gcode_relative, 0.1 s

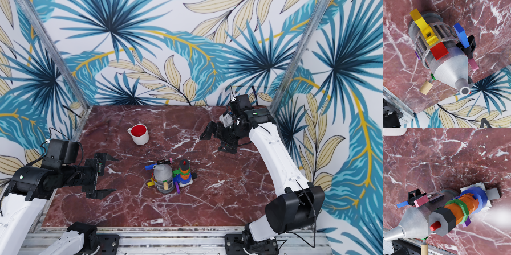R 305 -150 263, 18 57 -80, -14 -79 -59, 93. L 177 192 257, 37 -54 -76, 89 -3 45, 94. Camera -109 -65 883, 62 -1 -78, 0 -100 1

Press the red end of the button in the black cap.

T1 G91 G1 X0.2 Y0.2 Z-0.5 A-0.1 B0.2 C0.0 S94.4
T2 G91 G1 X0.4 Y0.5 Z0.0 A0.0 B0.0 C0.2 S94.4
